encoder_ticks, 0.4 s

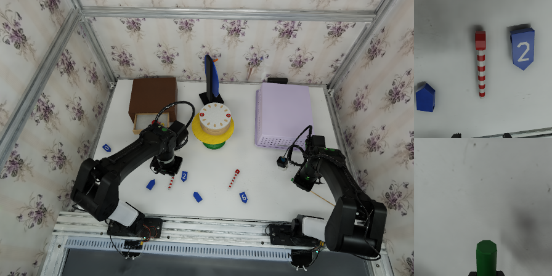R joints -6 75 43 -59 1 -62, 188 -324 59, 0 -1 -100, 83 -56 1, 11. L joints -29 87 62 -71 2 -16, 192 189 95, -11 4 -99, -24 -97 -1, 28. Camera -140 16 950, 50 3 -86, 5 -100 -1
1978,2903,2541,1376,2061,1348,11,1715,3039,2750,1236,2067,1866,28

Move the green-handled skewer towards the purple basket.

1998,3007,2659,1364,2056,1004,4,1715,3038,2750,1236,2067,1866,28
